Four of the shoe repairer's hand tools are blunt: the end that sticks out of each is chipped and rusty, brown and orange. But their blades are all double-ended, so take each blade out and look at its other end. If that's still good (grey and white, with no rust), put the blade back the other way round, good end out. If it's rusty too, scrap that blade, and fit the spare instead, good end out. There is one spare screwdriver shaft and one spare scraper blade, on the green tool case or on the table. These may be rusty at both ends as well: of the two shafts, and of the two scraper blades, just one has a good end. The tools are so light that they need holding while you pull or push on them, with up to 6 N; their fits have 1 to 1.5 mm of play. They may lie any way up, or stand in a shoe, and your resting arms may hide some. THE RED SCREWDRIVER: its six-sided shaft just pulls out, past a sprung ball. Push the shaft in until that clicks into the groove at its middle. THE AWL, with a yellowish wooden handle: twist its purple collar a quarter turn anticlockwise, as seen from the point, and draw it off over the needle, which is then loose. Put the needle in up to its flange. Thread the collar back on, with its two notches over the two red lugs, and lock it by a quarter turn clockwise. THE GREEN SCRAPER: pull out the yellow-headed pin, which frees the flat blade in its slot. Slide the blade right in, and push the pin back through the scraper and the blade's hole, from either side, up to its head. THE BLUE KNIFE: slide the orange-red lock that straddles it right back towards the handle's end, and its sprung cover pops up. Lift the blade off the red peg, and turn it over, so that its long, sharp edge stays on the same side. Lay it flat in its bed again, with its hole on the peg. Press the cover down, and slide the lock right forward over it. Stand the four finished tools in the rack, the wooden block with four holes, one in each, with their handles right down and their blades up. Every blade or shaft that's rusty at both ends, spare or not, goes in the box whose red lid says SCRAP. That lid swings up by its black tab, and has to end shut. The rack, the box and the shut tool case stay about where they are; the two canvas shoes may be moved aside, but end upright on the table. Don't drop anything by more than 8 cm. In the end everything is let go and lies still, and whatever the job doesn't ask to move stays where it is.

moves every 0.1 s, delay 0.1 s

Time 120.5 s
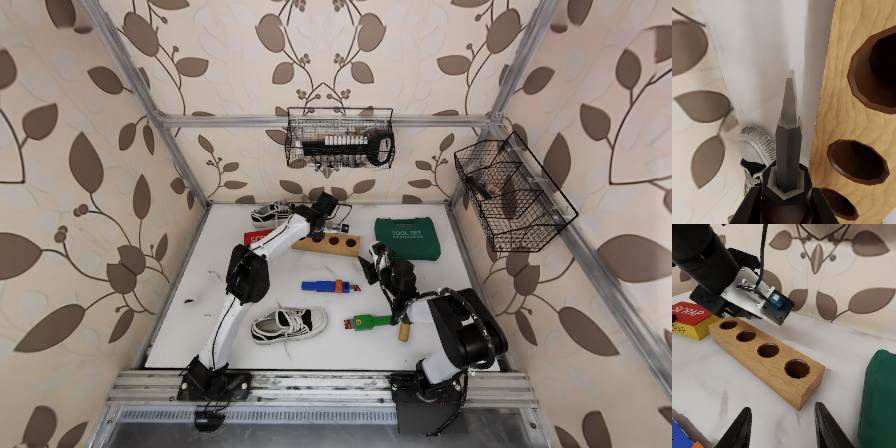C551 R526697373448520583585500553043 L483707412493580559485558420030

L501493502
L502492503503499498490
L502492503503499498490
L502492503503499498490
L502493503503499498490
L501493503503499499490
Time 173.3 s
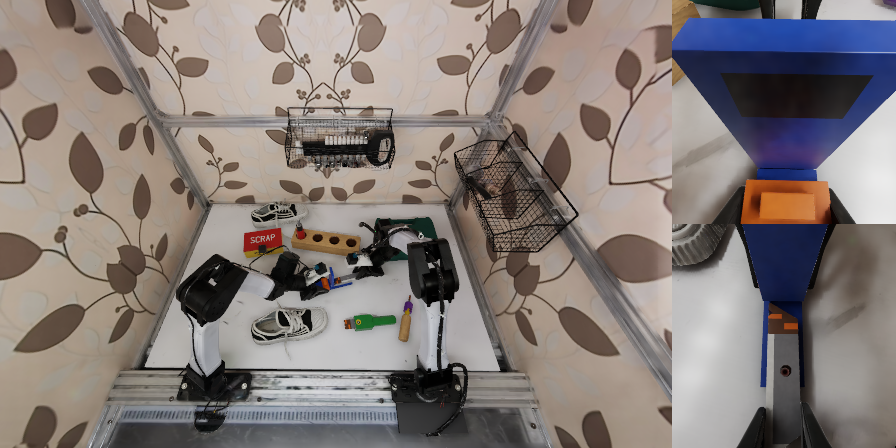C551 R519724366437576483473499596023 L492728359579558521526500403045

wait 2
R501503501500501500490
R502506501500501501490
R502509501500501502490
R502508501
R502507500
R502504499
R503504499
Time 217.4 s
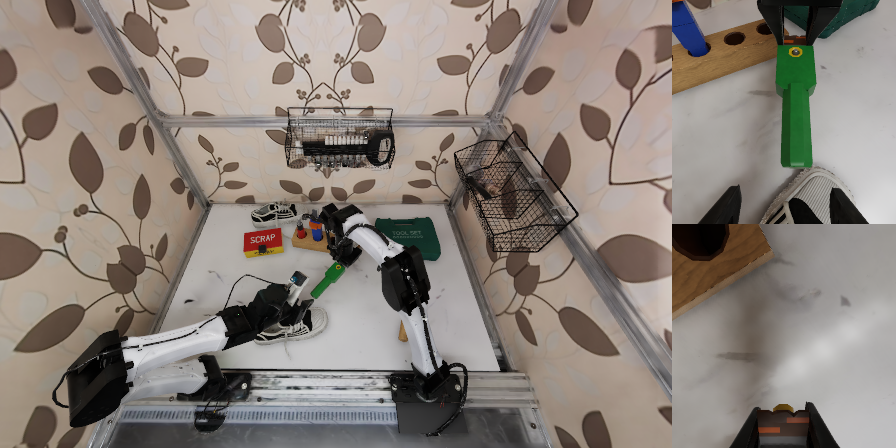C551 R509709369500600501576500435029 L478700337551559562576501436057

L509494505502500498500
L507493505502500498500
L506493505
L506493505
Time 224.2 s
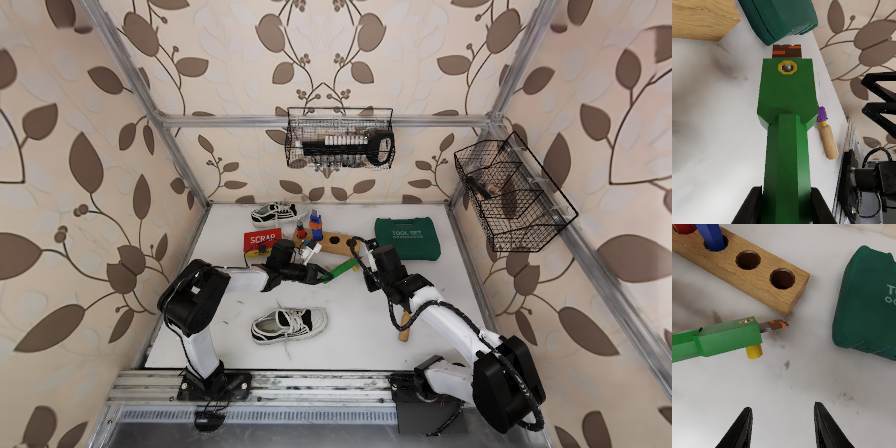C551 R531697357480573565594496534042 L497708357590542509541421454028

R500494503503500501500 L514489501478514479490
R500496501 L513489502478514479490
L511489502479513480490
L509488501481513482490
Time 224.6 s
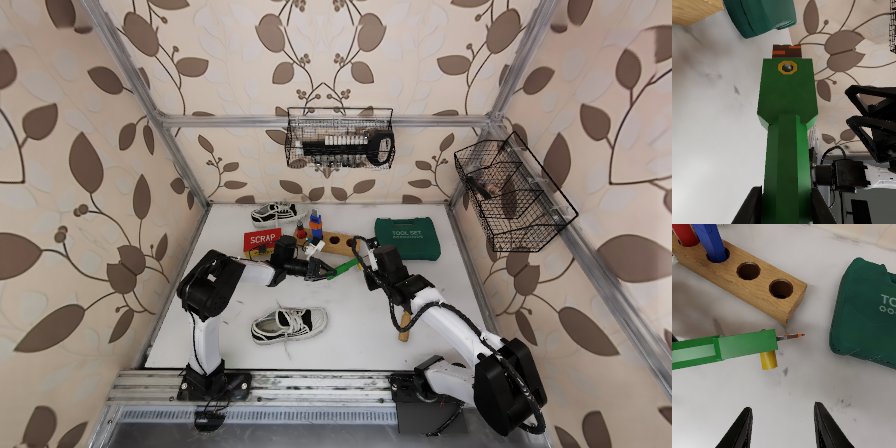C551 R531695358479570568594495534042 L501707360597524495522406473028

R500502499 L507487500486512484490
R500502499 L506488500487512485490
R500502499 L505490502488511486490
R501502499 L504492502488510487490
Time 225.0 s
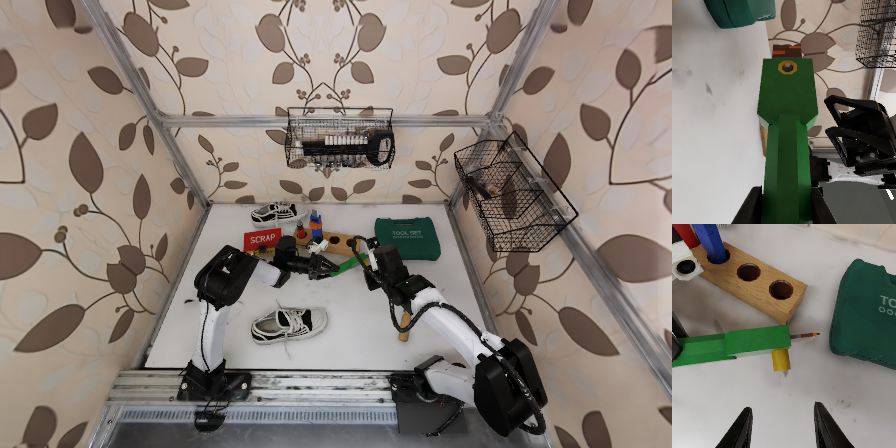C551 R531695358479570568594495534042 L504705362599508486506401488028

R500502499 L501494500491509491490
R500502499 L499495497496507494490
R500502499 L498495496499505497490
L498500498501504498490
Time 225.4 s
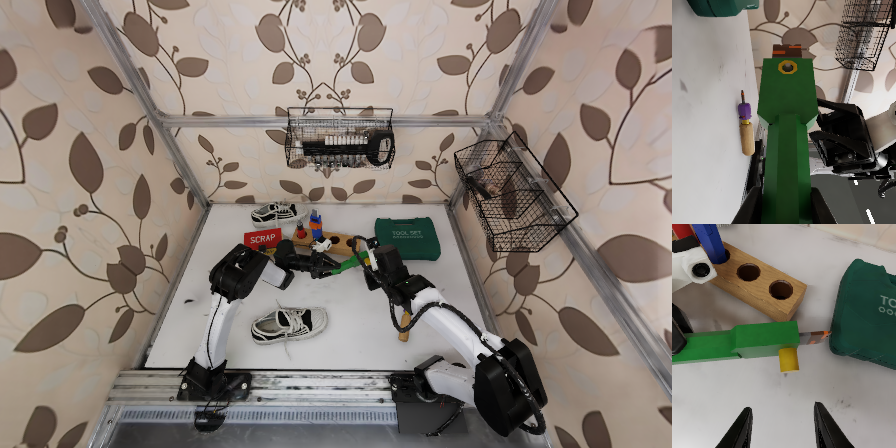C551 R531695358479570568594495534042 L505703363598497481496400498028

L499504499500503500490
L499506500
L499508500
L499508501
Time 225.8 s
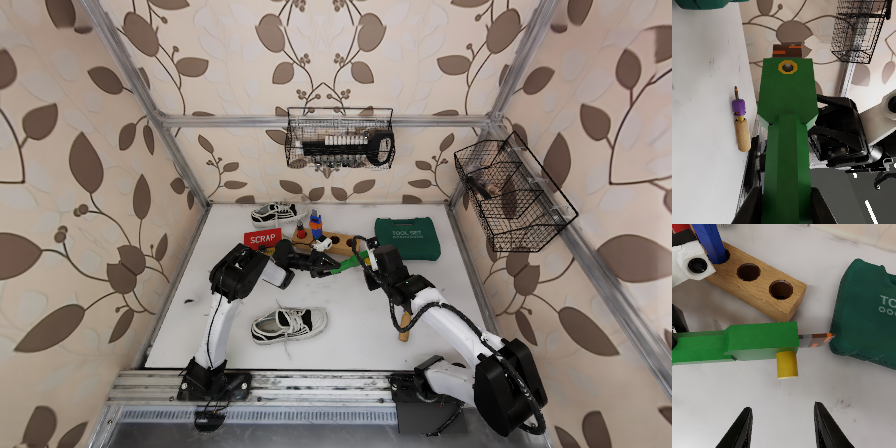C551 R531695358479570568594495534042 L505702362597496478495400496028

L500506500
L500502500
L501500501
hold
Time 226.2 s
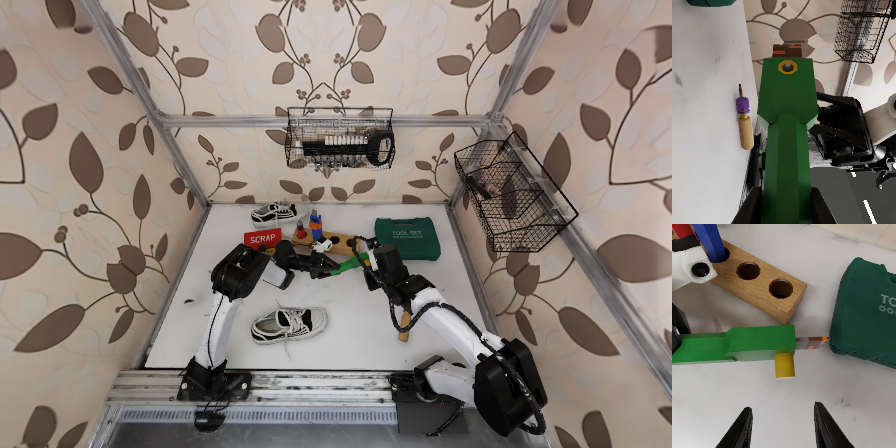C551 R531695358479571568594495534042 L505704362597496477496400498028

R499507505500498501500
R498513511500496503500
R497518516500494505500
R493517519501491507500
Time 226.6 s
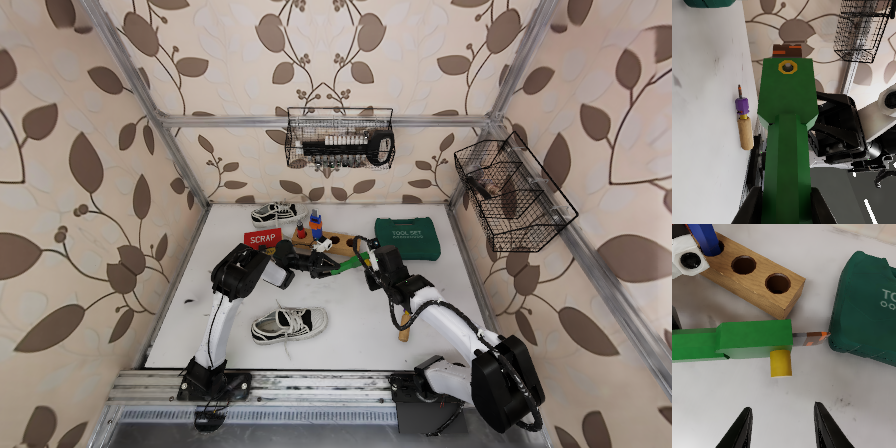C551 R533699359480572566594496534042 L505703362597496477496400497028

R487512522503492507500
R483510525505493506500
R484503519505495505500
R488496514505496504500
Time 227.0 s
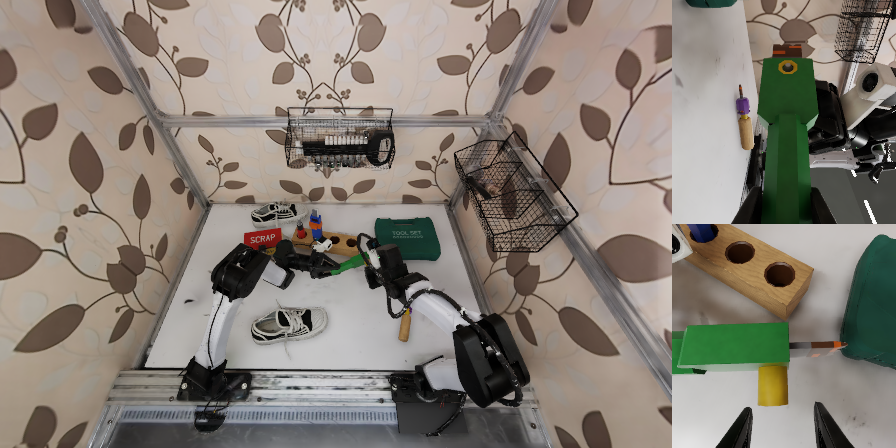C551 R532707364475573563593500537042 L505704362597496477496400497028

R491490509505497503500
R493490507505497503500
R494491506504498503500
R494492505504498502500
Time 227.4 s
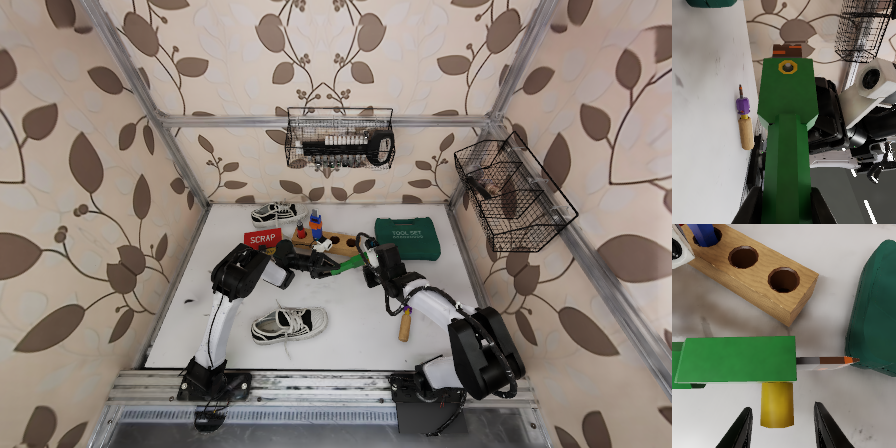C551 R530707366473572564592500539042 L505704362597497477496400497028

R495493504503498502500
R497495503
R499497502501499501460
R499498501500500500460
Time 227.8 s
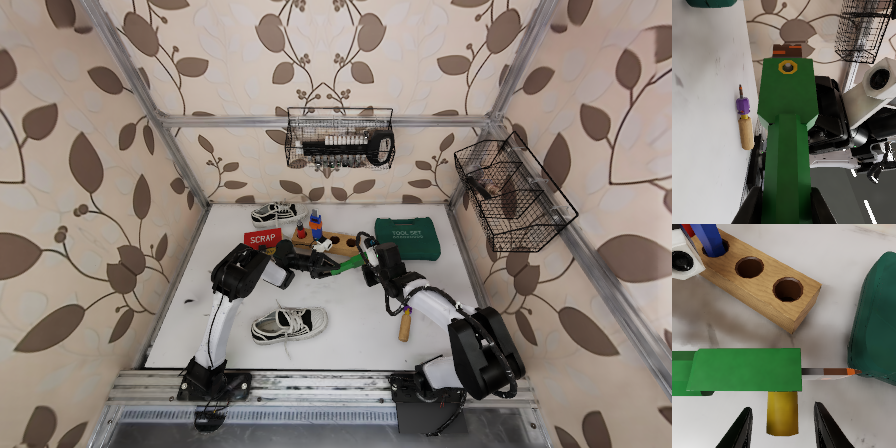C551 R529706367471570565592501540031 L505704362597497477496400497028

R500498501500500500481
R500498501500500500484
R500498501500500500484
R500498501500500500484
R500498499499502500490
R501498497498503499490
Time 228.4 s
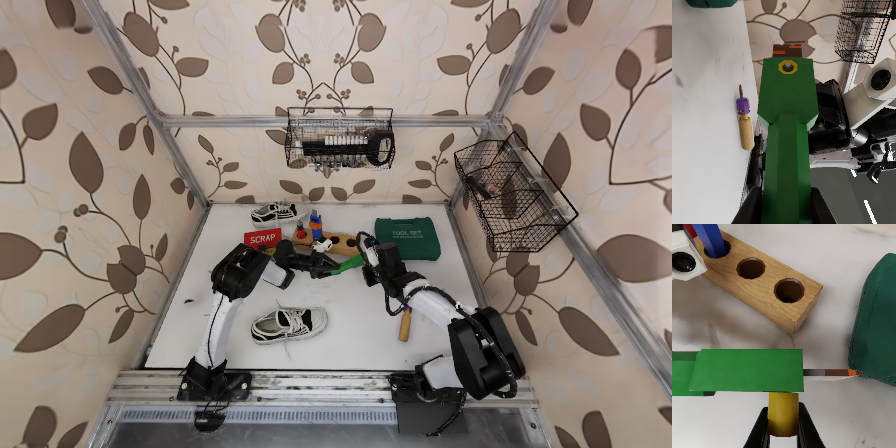C551 R529705367470570565591501541017 L505704362597497477496400497028

R502498496498503499490
R504499494498504499490
R504499493498505499490
R504499491498505499490
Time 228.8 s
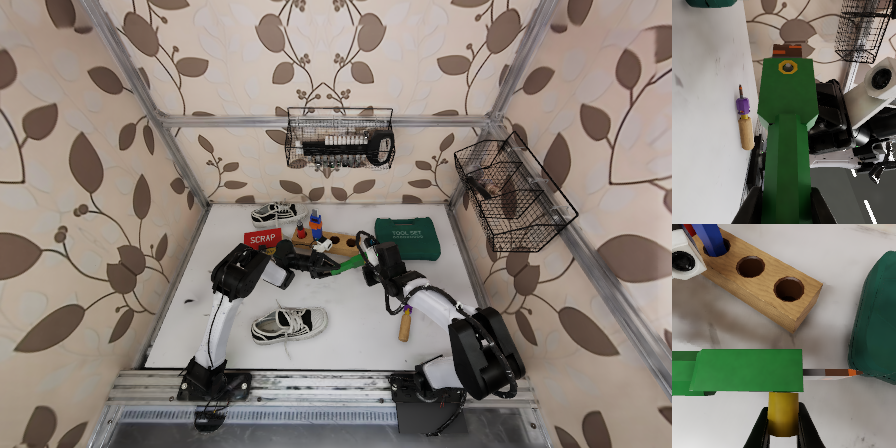C551 R529705366471571564592501540017 L505704362597497477496400497028

R506499489498504499490
R507499487499503500490
R510500480500501500490
R513502473502499501490 L499501501
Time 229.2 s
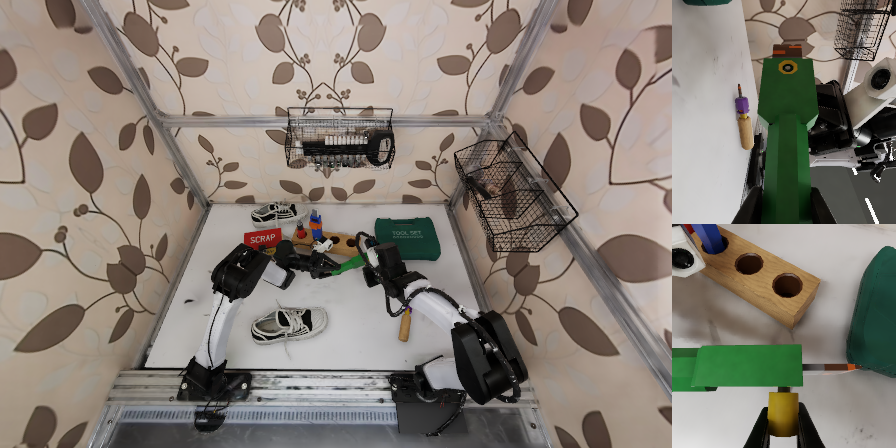C551 R530705364472571564592501539017 L505703361597496477495400496028

R511503477 L499501502
R507503486 L499502502
R505519493 L499501500
R507537493497499501490 L500500498
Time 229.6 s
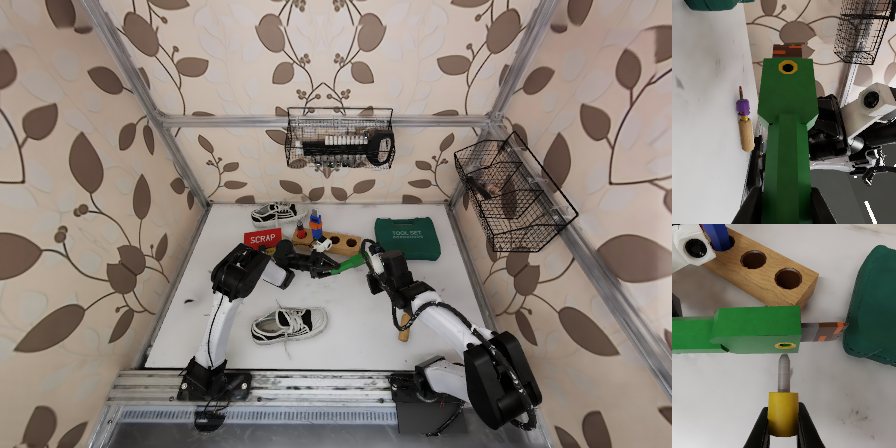C551 R532703359471569566592501540017 L505704362598496478496400497028

R508541493497499501490 L500500497
R507540495498499501490 L500500497
R503530498501498502490 L500500497
R501526500502498503490 L500500497
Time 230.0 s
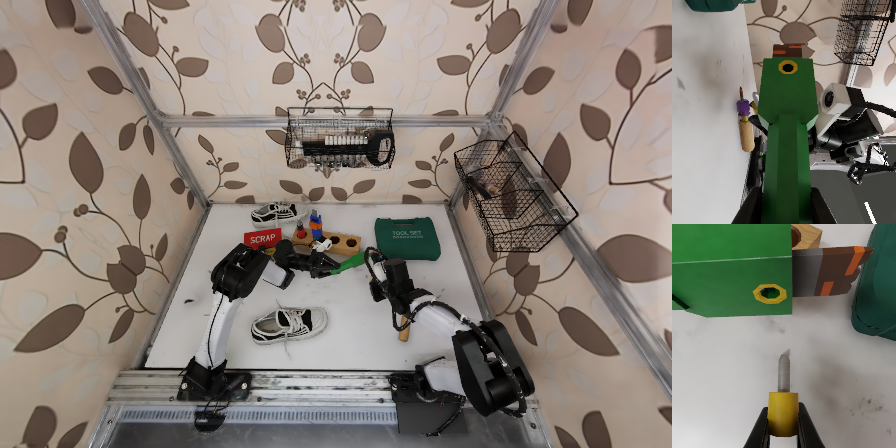C551 R535716357471572563592503540017 L505704363598496478496400497028

R502523499502498503490 L500500497
R501514499502499502490 L500500498
R500511499 L500500498
R499511499 L500500498
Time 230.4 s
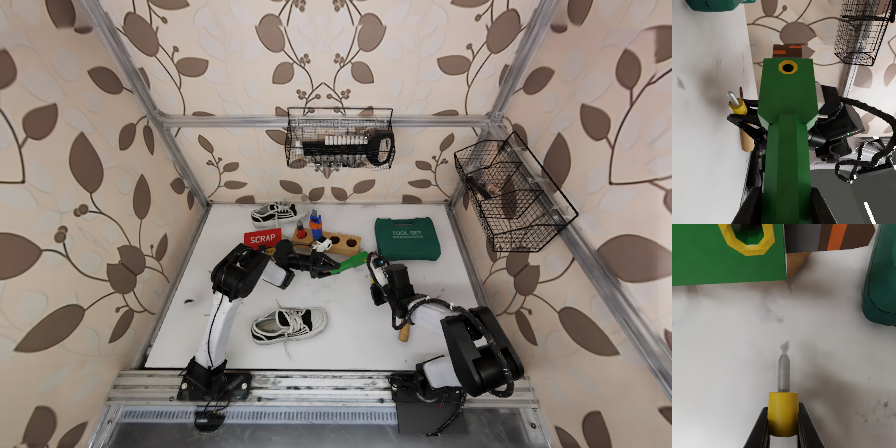C551 R536722357469572562591505540017 L505704363598496478496400498028

R500515497
R501515494
R501512495
R501512495
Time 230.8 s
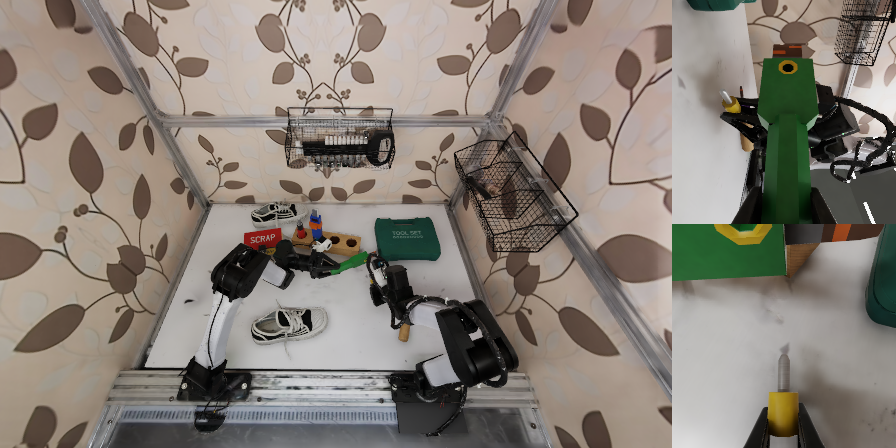C551 R535724358468570564591505541017 L505704362598497478496400498028

R501515495
R502517493
R502513494
R501508494
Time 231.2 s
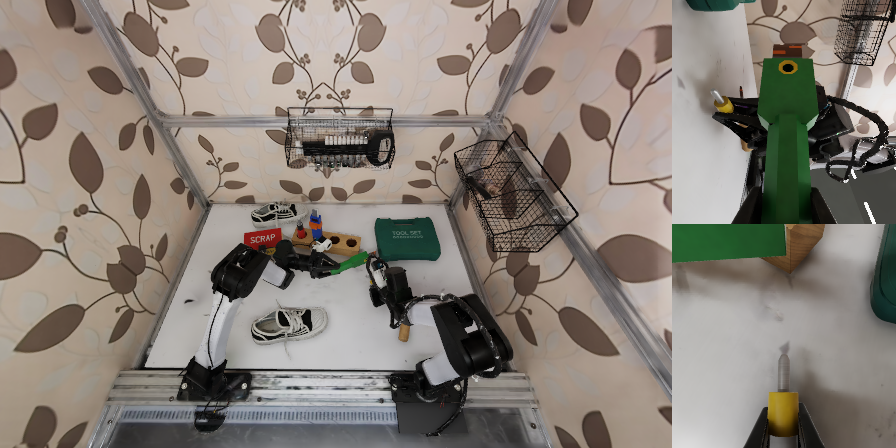C551 R535727358468570564591505541017 L505704362598496478496400498028

R501506495
R502506494
R502507493
R502508492
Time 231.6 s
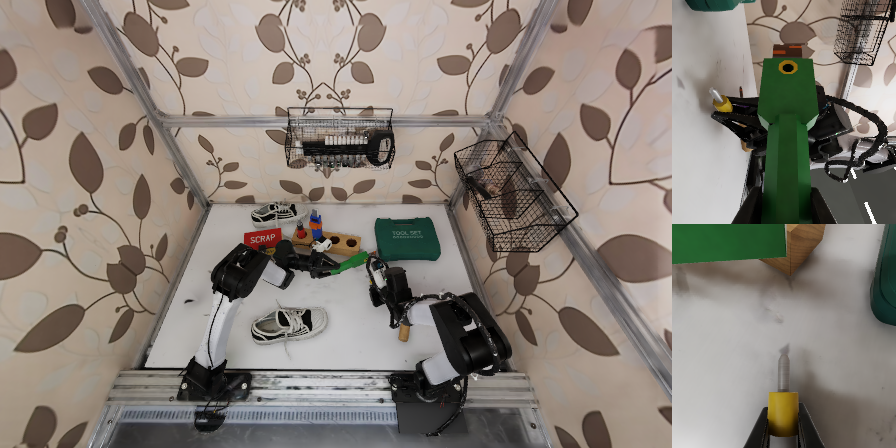C551 R535727359468569565591505541017 L505704362598496478496400497028

R502507493
R501505496
R500502499
R500500500500500500518
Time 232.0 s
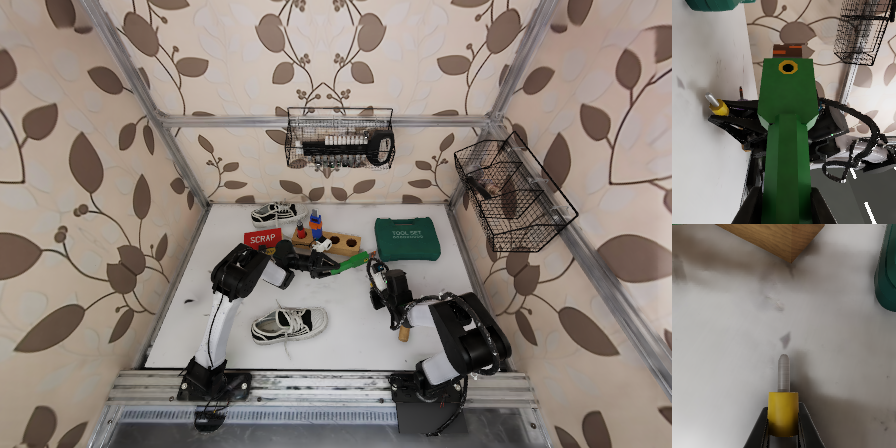C551 R535729357468570563591505541017 L505704362598496478496400497028

R500500500500500500518
R500500500500500500516
hold
hold
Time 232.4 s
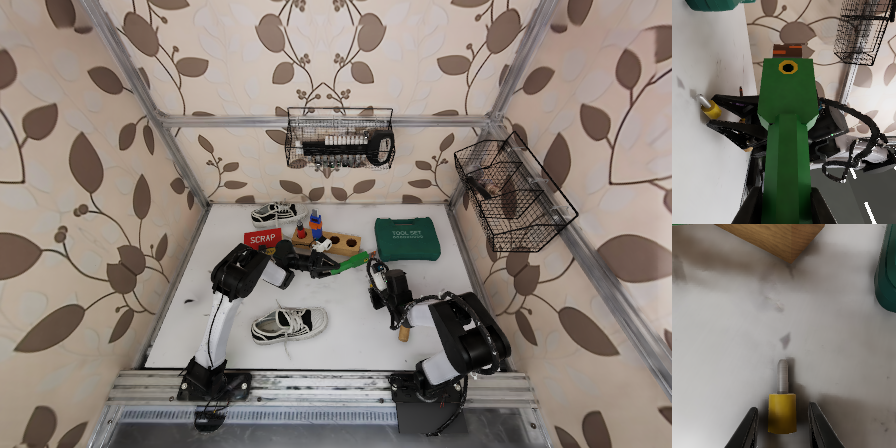C551 R535729357468570564591505541034 L505704362598496478496400497028

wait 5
R502492496
R503484493
R505477491
R505474490
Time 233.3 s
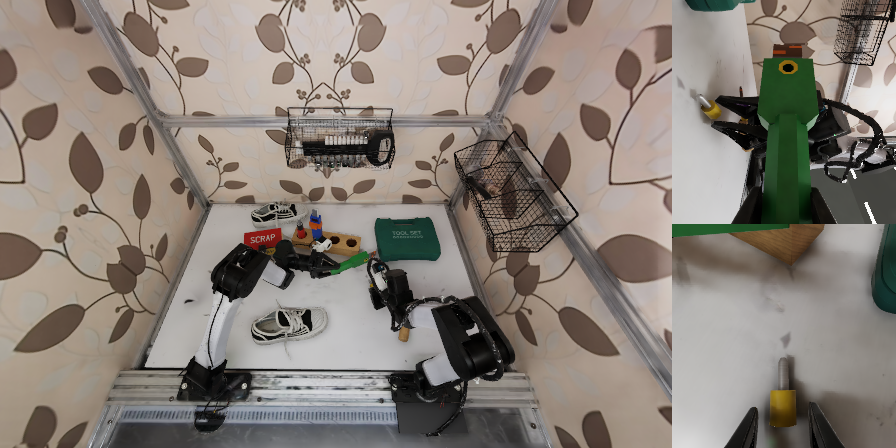C551 R536726356468570564591505541034 L505704362598496478496400497028

R505486491 L500499497506497505490
R504495493496500499500 L501498493511494510490
R502500496497500499500 L501496491516492515490
R501498499 L503491493521490516490
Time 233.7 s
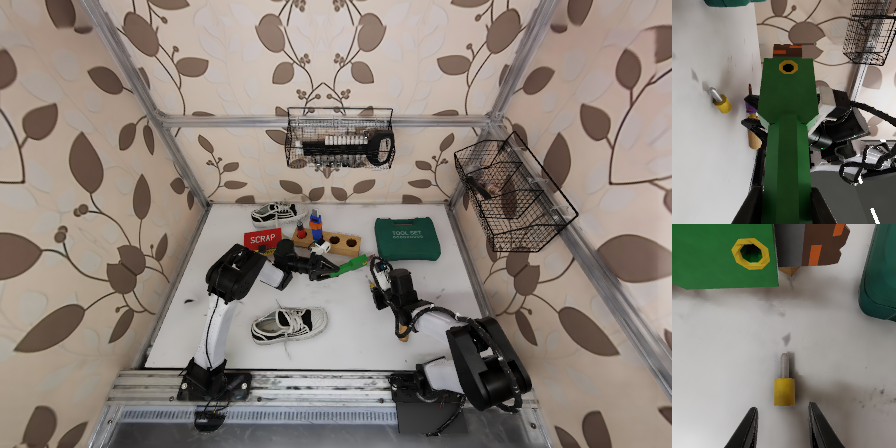C551 R537722354468570564591505541034 L504705361598503481502400495028

R500495502 L503498493522490518490
R500495502 L501510491519489520490
R500494503 L500517491517488522490
R500493504 L499515491518488521490
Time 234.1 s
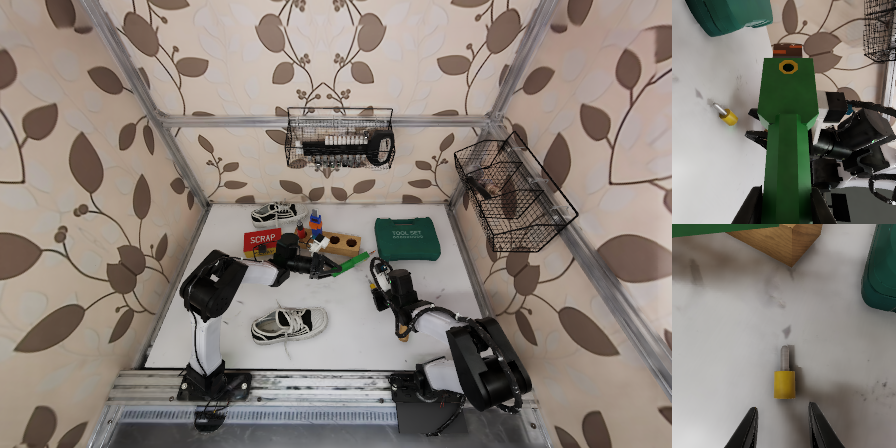C551 R537722353468571563591505541034 L505701358598520494518405474028

R498479506499502501521 L499508493518490519490
R496467506496505500521 L498503496517491516490
R495458506494507500511 L498500498516491514490
R496461503490510499500 L497501498515491514490
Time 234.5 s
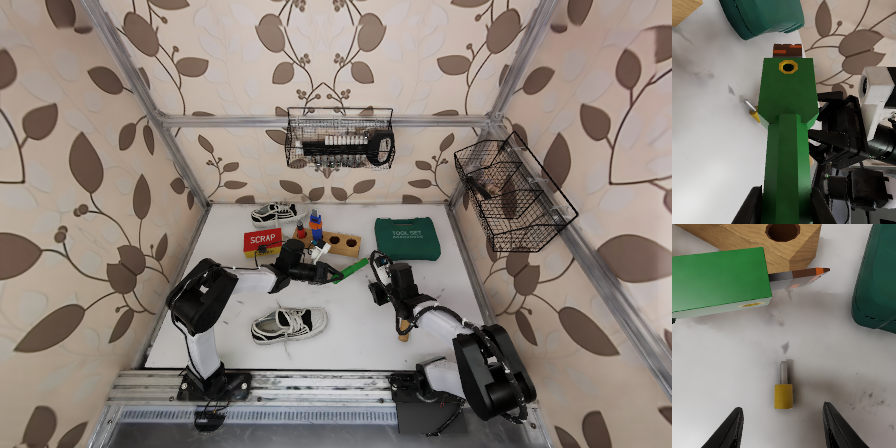C551 R536713356468569564592505540054 L506705355592538507537415463028

R497471496485512498500 L498500497515492514490
R498478494482513498500 L498498498515492513490
R498478495480515497500 L498497498516492513490
R498479497479517497500 L497498498517491513490
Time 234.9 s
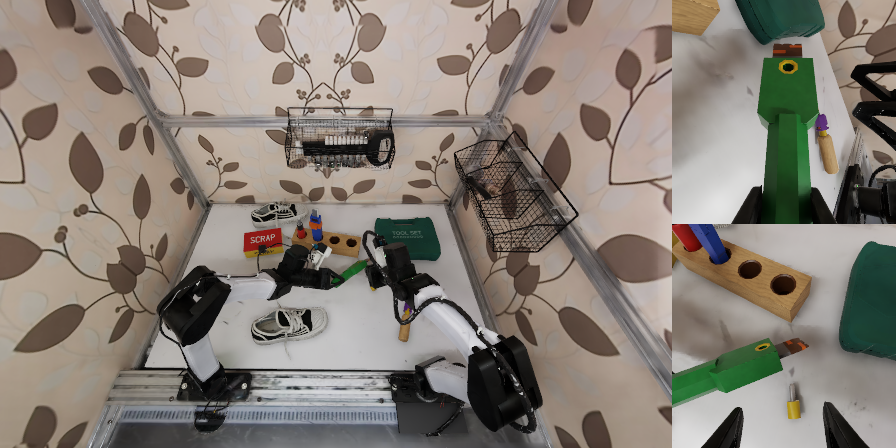C551 R533696360471572563594509532054 L506706353585549518551426457028

R499487495480516496500 L497497499515492512490
R499489495479518496500 L497497499517491513490
R499490496477519495500 L497497500519489515490
R496491500476521496500 L496498498521488516490
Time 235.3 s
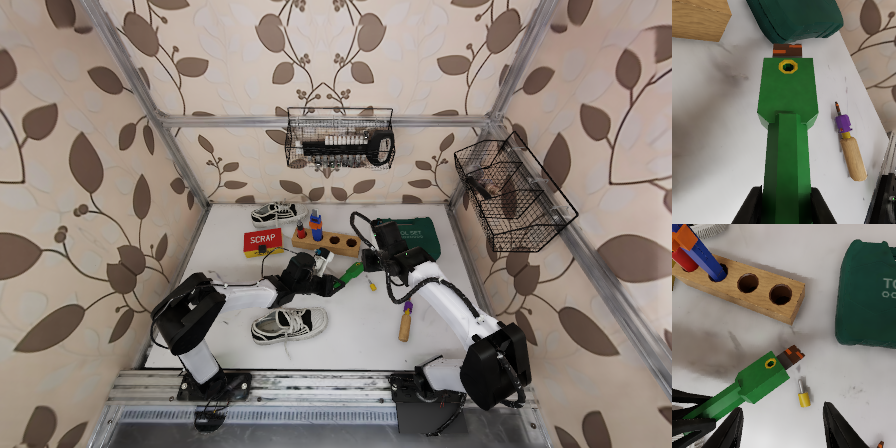C551 R529685363479581555597513518054 L506708350577556531563440451028

R496494500476522496500 L496498498521487517490
R497505497475522495500 L493498500522486517490
R497513496475522494500 L492498503523485518490
R496522496475522494500 L491498503523484518490
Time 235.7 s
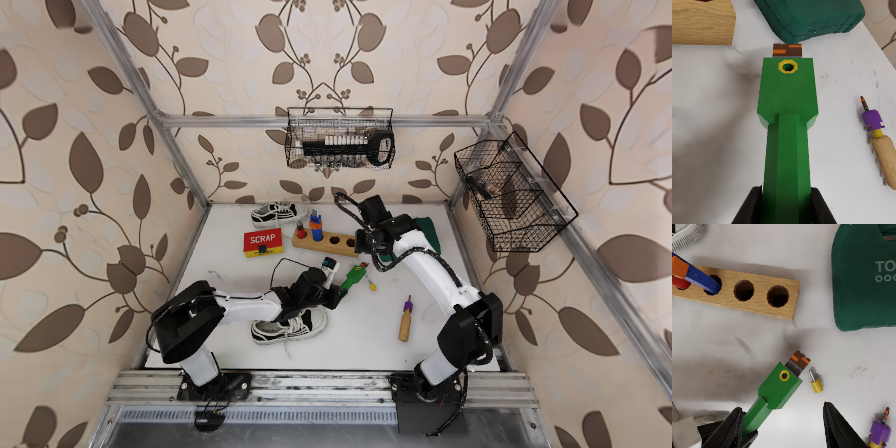C551 R525678368487589543599515498054 L507711345564561546575461447028

R495528496475522494500 L491498503523484518490
R494536497476522494500 L490501503523484518490
R494539497477521495500 L489506504521484518490
R496534494482516495500 L489506507517486515490
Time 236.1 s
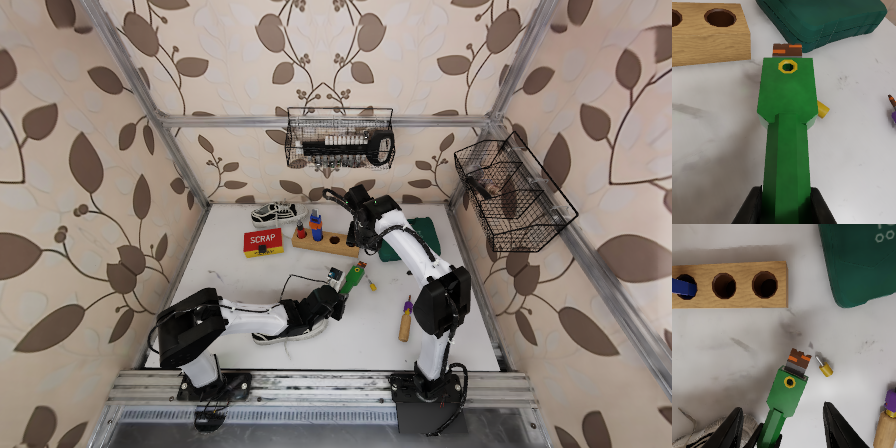C551 R522682371494596528597512479054 L508711343551560562583482448028

R497531492485512496500 L491500510512489509490
R498527492489509496500 L494493512508492504490
R497525494491508497500 L497491511506494501490
R497525496491507497500 L499492509505495501490
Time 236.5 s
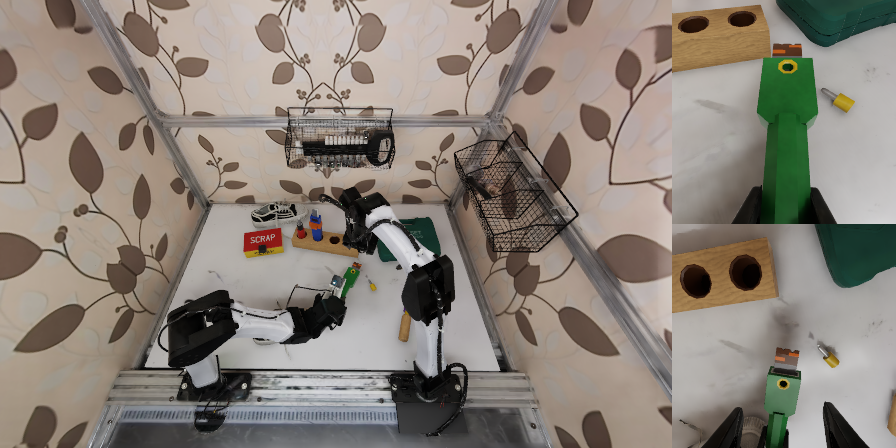C551 R521690372499599515593506465054 L505714342539558571588498453028

R497524496492505497500 L500492508504496500490
R497522497493505497500 L501493506503497500490
R498520497494504497500 L501497504
R498520497494504497500
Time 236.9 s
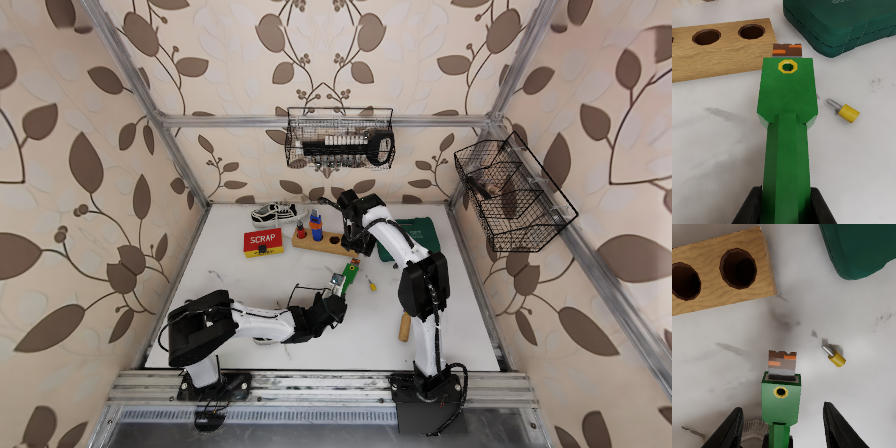C551 R520694372499599511592505460054 L505712344537555575590499456028

R498520497494504497500
R499519497494503496500
R499516497495503496500
R500513497496502497500
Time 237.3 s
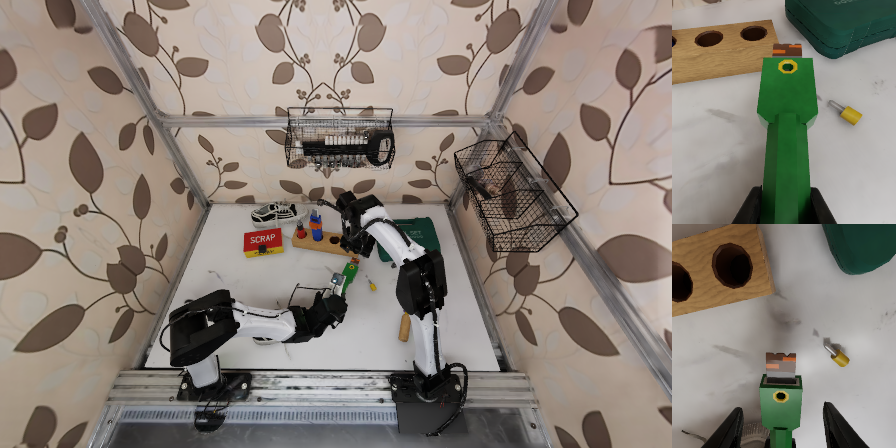C551 R519697372499600509591504458054 L505712344536555575590500457028

R500512496496502497500
R500511496496501497500
R501511496496501497500
R501510496497501497500
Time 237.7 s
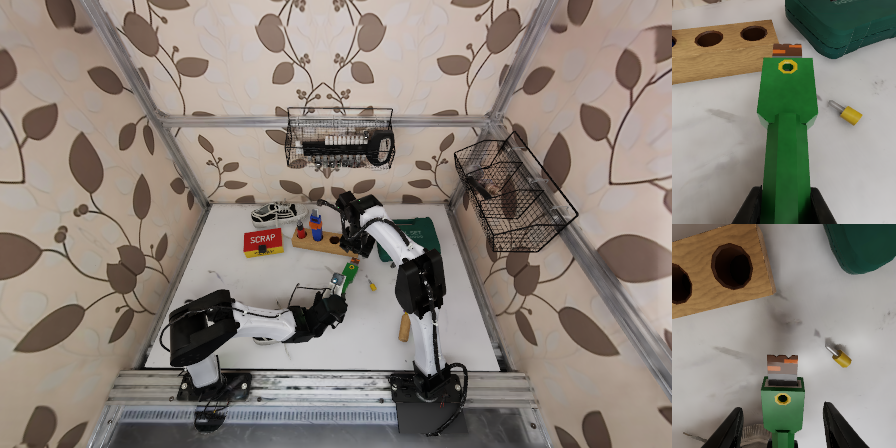C551 R519697373499600508590504458054 L505712344536555575590500457028

R501507496497501497500
R501504496498500498500
R501503497
R502501499
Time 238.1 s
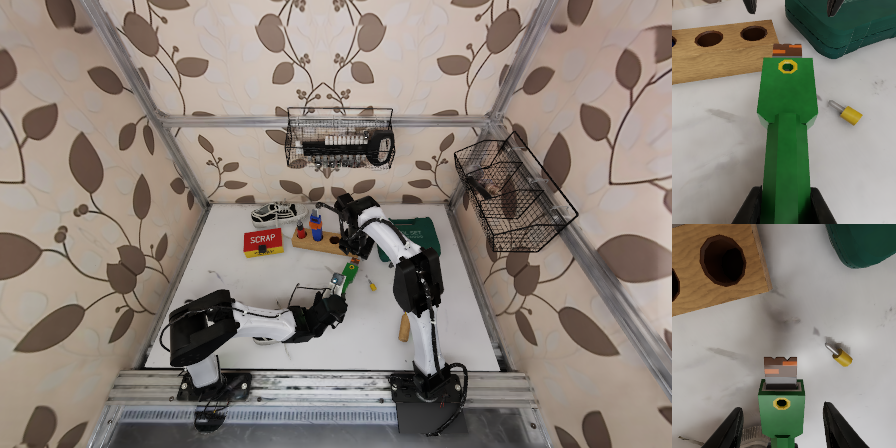C551 R519700372501600505590501456054 L505712344536555575590500457028

hold
hold
hold
hold
